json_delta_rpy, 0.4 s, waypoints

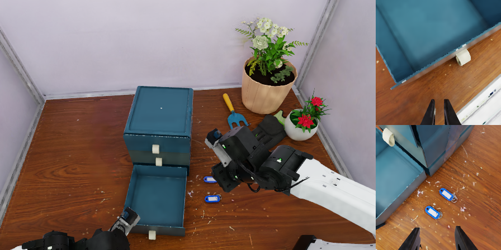R 235 -116 161, 49 30 -82, 54 -84 0, 38. L 93 154 55, 41 -33 -85, -63 -77 -1, 12. Camera -115 4 776, 65 -6 -76, -9 -100 0

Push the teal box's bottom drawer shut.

{"right": {"position": {"x": -9.2, "y": -2.6, "z": 10.1}, "rotation": {"roll": 0.0, "pitch": 1.0, "yaw": 3.0}}, "left": {"position": {"x": 55.3, "y": -23.5, "z": -3.6}, "rotation": {"roll": -6.4, "pitch": -9.3, "yaw": 7.1}, "grip": 0.13}}
